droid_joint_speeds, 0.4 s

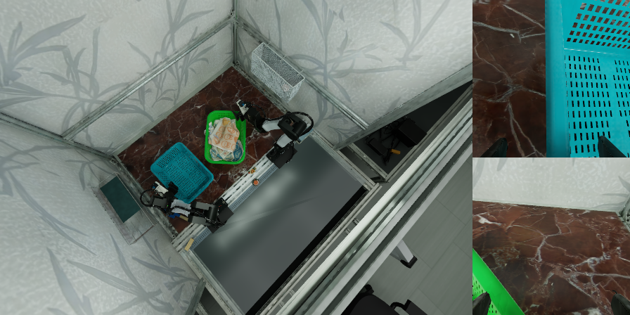R joints 9 84 23 42 13 -2, 388 -278 131, 95 -6 -32, -3 -100 9, 92. L joints 36 79 37 -12 33 18, 308 410 83, 69 -16 -70, 3 -97 25, 69. Camera -67 167 1302, 17 -16 -97, -68 -73 0

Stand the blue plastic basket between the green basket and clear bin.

[0.00, 0.00, 0.00, 0.00, 0.00, 0.00, 0.00, -0.08, -0.57, 0.04, -0.43, -0.36, 0.14, 0.24]
